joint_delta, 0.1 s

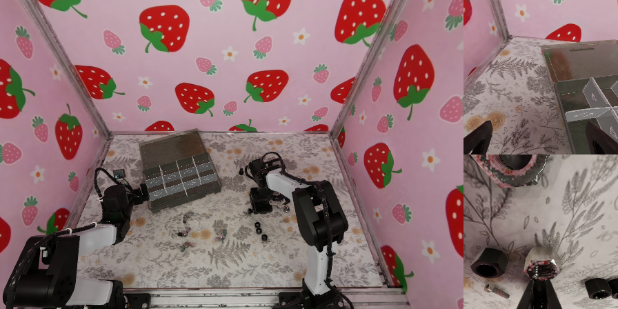R joints 22 113 73 -49 -10 103, 320 -152 16, -4 17 -99, -99 -14 1, 13. L joints -1 83 24 35 -13 -4, 383 332 105, 90 20 -39, 21 -98 -2, 95. Camera -106 -53 892, 63 -1 -78, -1 -100 0

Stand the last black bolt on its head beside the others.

R501487504499501501487
